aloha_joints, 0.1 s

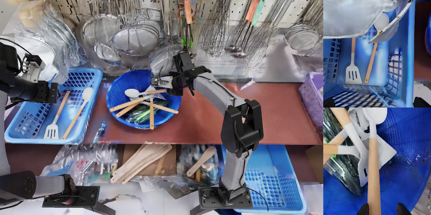R joints 24 110 95 -39 -11 -70, 446 -73 158, 44 42 -80, 88 1 48, 35. L joints 13 76 99 -84 6 12, 276 359 306, 48 2 -87, 0 -100 -3, 92. Camera -119 -38 825, 56 -1 -83, 1 -100 2
[0.222, 1.329, 1.735, -1.464, 0.098, 0.203, 1.00, 0.417, 1.924, 1.663, -0.686, -0.197, -1.215, 0.38]

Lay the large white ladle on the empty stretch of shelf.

[0.222, 1.329, 1.735, -1.464, 0.098, 0.203, 1.00, 0.419, 1.945, 1.618, -0.681, -0.196, -1.213, 0.32]
